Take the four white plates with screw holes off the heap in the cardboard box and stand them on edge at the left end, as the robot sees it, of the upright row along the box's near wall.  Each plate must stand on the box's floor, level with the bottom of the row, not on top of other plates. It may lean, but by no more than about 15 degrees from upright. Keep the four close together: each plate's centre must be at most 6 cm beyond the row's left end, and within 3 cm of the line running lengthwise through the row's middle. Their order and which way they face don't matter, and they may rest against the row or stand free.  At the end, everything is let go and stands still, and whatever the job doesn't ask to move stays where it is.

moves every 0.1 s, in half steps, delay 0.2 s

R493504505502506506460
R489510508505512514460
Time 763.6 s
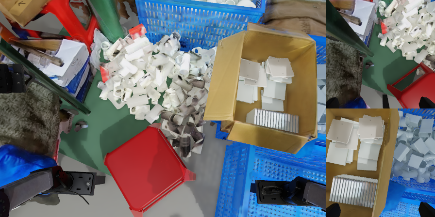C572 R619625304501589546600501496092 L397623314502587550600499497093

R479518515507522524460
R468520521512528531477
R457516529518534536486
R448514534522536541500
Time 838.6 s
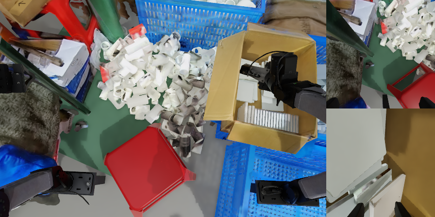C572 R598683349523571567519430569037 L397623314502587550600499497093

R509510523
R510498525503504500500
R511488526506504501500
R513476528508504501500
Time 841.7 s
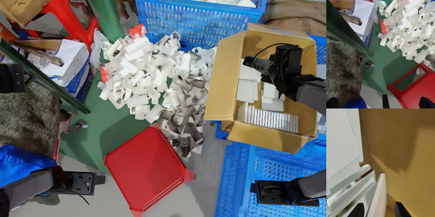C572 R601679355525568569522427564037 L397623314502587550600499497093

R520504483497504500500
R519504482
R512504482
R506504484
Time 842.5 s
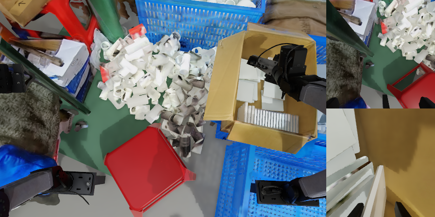C572 R605679354527568568524427563037 L397623314502587550600499497093

R503502493
R502502496
R500504497
hold
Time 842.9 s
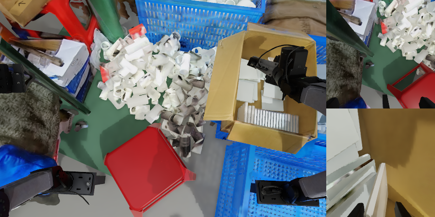C572 R605679353527568568524427564037 L397623314502587550600499497093

hold
hold
R499500498499500498462
R499498498500500500462
R500498500500500500485
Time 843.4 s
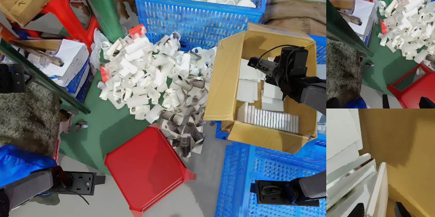C572 R606679353527568568524427564026 L397623314502587550600499497093

R499504498498500501491
R499500498498500501491
R499494496501502502491
R497486495502500503491
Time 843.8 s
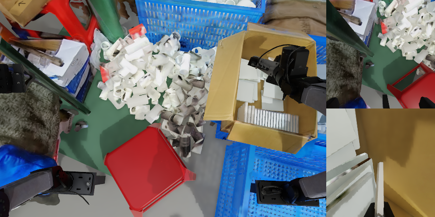C572 R606678353527567569523426563009 L397623314502587550600499497093

R494478492505500504491
R485466486508498504491
R476458480510496503491
R465450476512492503491
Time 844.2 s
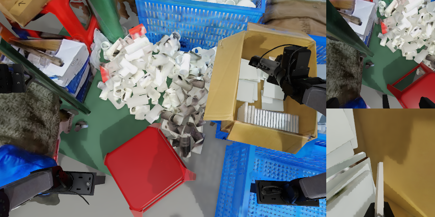C572 R606676353527566570523425562009 L397623314502587550600499497093

R459444473512490503491
R464462481510492503491
R477482492504496502491
R488504497
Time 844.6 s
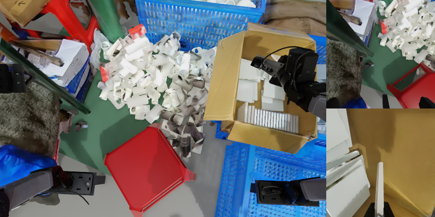C572 R603667349524561576522421557009 L397623314502587550600499497093

R490512497
R490512497
R490512497
R490512497
R493512497
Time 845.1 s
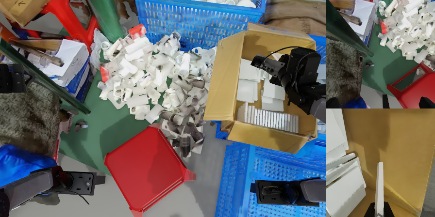C572 R602664349523559577522420555009 L397623314502587550600499497093

R498512497
R502510499
R502510499
R502510499
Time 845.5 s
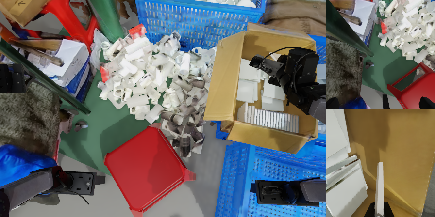C572 R600665348522560577523420555009 L397623314502587550600499497093

R500508500
R500506500
hold
hold
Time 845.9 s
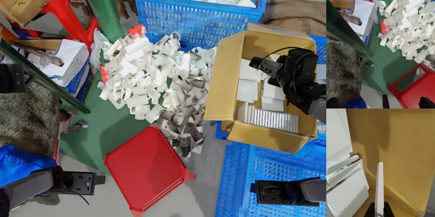C572 R600666348522560576522420556009 L397623314502587550600499497093

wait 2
R492496489498512511491
R484494474497524524491
R474482467495536531491
R473464465494544533491
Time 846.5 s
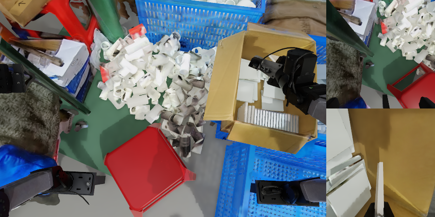C572 R599667347522562575526422557009 L397623314502587550600499497093

R471440474493550532491
R472434478491554531491
R472446478485554530491
R476472473479554530491
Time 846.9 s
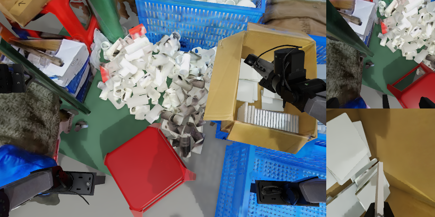C572 R592664343523570567547431556009 L397623314502587550600499497093

R478492469474552529491
R478498469475552530491
R476498473477550534491
R470498475481546538491
